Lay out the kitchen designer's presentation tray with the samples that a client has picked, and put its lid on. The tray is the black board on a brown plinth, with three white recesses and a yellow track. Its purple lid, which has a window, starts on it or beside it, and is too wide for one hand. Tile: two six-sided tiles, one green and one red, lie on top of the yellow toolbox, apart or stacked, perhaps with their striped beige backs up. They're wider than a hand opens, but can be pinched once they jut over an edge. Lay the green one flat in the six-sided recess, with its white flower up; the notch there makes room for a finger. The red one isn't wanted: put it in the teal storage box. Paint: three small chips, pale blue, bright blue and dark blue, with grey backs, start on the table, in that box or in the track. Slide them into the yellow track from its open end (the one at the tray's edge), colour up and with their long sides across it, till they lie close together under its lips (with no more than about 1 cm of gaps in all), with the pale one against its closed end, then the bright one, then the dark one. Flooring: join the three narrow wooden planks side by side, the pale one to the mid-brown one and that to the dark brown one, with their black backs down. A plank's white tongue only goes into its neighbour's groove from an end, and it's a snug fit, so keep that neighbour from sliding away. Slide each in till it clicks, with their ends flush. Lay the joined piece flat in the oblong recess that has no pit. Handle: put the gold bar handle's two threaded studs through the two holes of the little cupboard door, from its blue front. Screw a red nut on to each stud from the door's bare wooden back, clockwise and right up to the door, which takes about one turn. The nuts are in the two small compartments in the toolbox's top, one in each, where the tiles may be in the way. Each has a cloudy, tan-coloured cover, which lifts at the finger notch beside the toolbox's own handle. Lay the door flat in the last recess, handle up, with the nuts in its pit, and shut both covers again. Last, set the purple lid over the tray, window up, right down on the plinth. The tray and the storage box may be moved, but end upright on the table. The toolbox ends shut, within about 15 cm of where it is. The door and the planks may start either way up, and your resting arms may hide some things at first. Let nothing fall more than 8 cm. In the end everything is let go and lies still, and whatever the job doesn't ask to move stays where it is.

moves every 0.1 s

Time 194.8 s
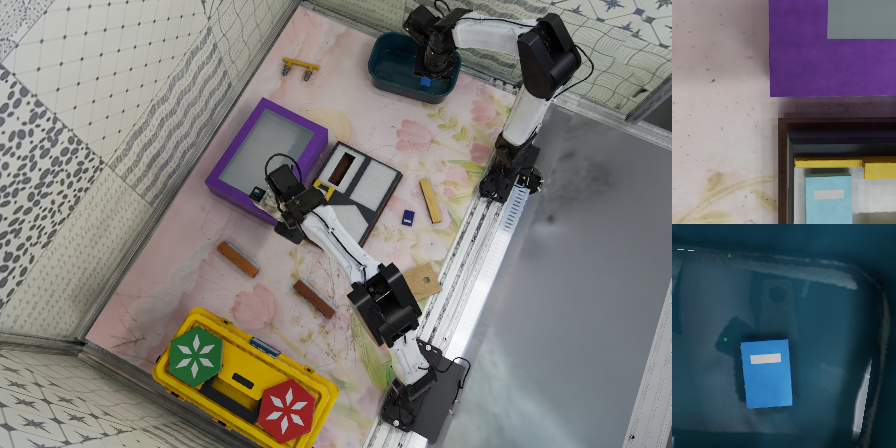C572 R557781448505597525598500480039 L469772339478596516549496587000

R500497499
R500496500
R500496500
hold
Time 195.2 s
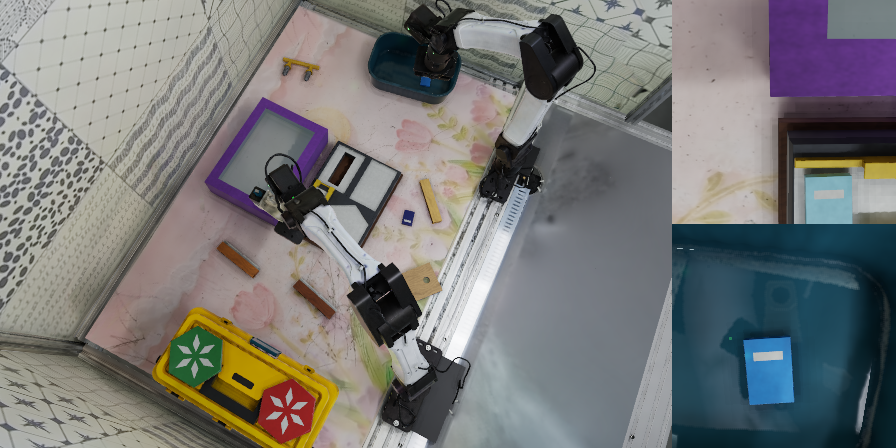C572 R557780448504597526598501480039 L469772339478596516549496587000

hold
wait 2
L501506500498501498500
L502512500497501497500
L502515500497501497500
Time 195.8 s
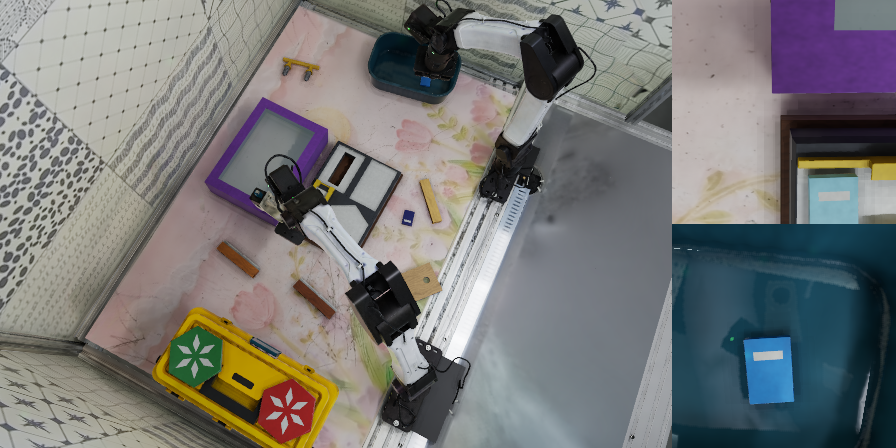C572 R557780448504597526598501480039 L469775338480597514549498587000

L501513501497501498500
L500508502
L500506502499501499500
L501508501499501498500
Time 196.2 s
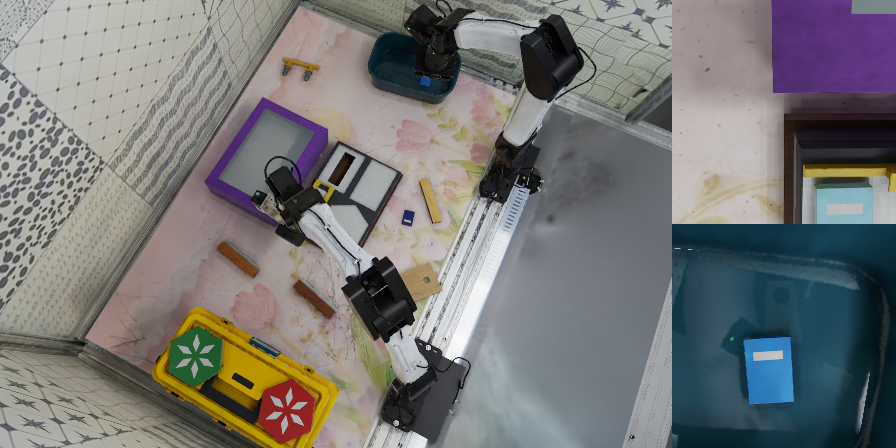C572 R557780448504597526598501480039 L470778338481598511549499587000

L501511501498501498500
L501514500497501497500
L502517500497501497500
L501511501498501498500
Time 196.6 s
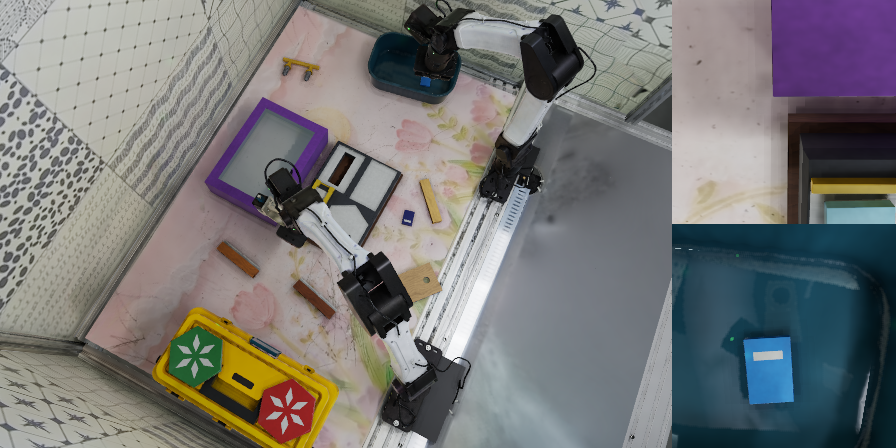C572 R557780448504597526598501480039 L470783338484598508549501587000

L500504502
L500500502
L500499502
L500499502
L500499502
L500499502
L500499502
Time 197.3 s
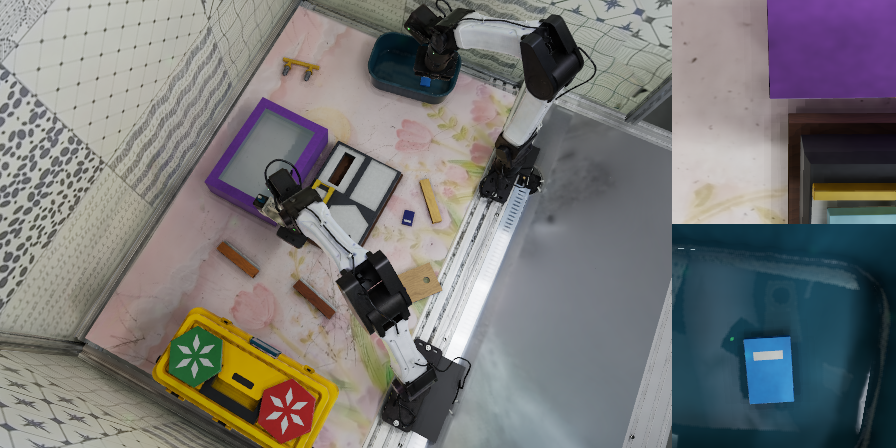C572 R557780448504597526598501480039 L471784338485599507549501587000

L499499502
L499499502
L499499502
L499499502
L499499502
L499499501
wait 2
L499499501500500500540
L499499501500500500540
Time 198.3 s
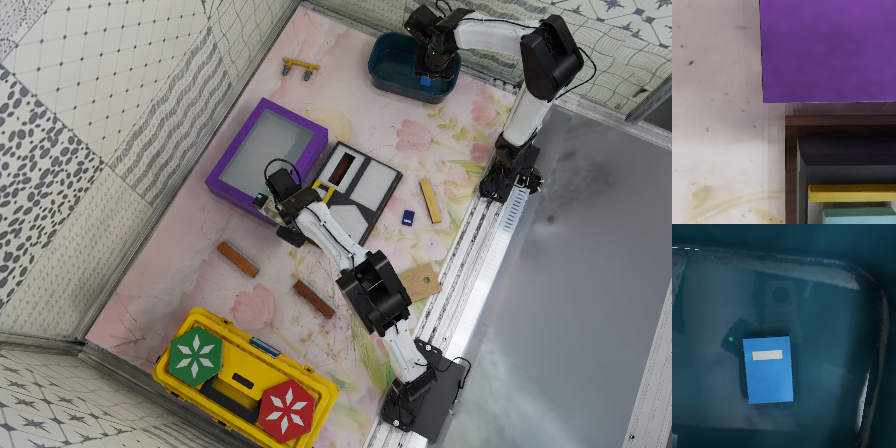C572 R557780448504597525598501480039 L470784338485598508550501587014

L500499500500500500540
L502500500500500499540
L503501502501500499540
L506501505502501498522
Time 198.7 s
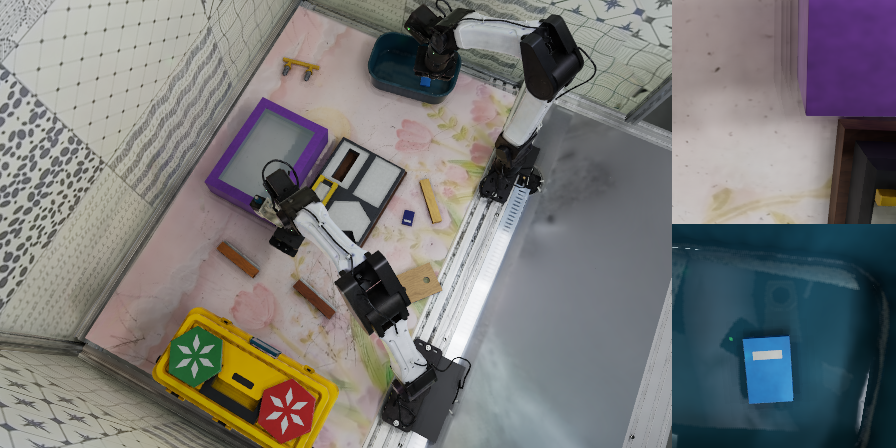C572 R557780448504597525598501480039 L469783336482598506548504588083

L506501505502501498506
L506501505
L506501505
L505501504
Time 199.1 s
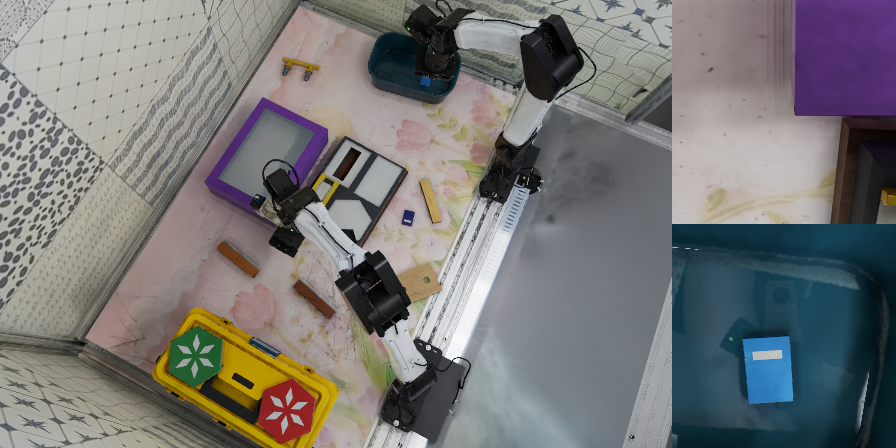C572 R557780448504597525598501480039 L469783337483598506549503587086

L504501503
L503501501
L502501499
L501501498
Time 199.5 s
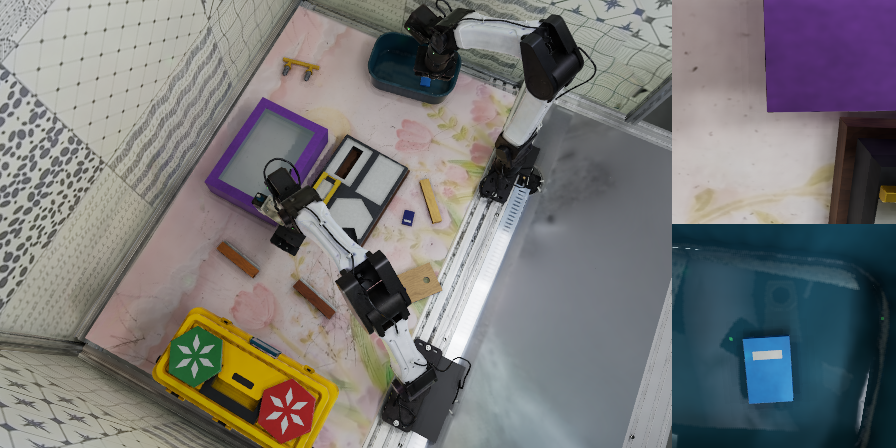C572 R557780448504597525598501480039 L470783338484598508549501587086

L501501498
L500501498
L500501498
L500501498
L500501498
L500501498
L500501498
L501501498
L500501498
L500501498
L501501498
L500501498
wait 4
L500500499499500500487
L500500499499500500487
L498500498499500501493
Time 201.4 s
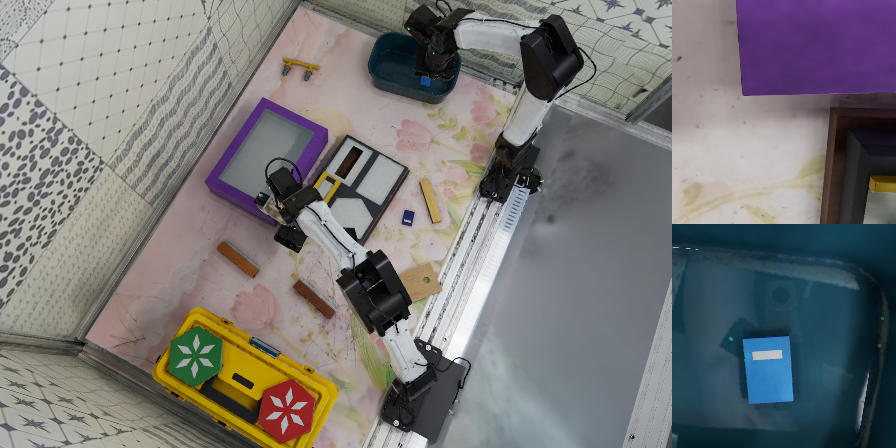C572 R557780448504597525598501480039 L471784339486599508550500587074

L494499497
L494499497
L494499497
L494488499502499503494
L493477501505499505494
L498471505505499505490
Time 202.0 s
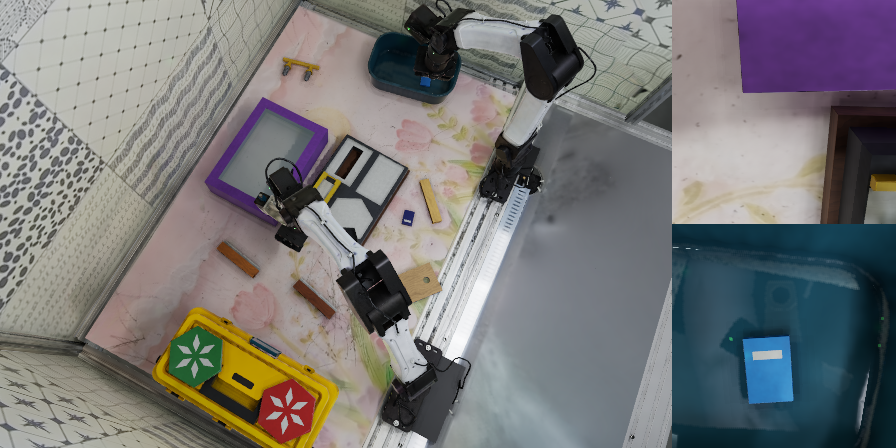C572 R557780448504597525598501480039 L472784338486599508550500587067

L504465510505500505493
L512463515504501504488
L519462522502502504491
L523464524501502503488
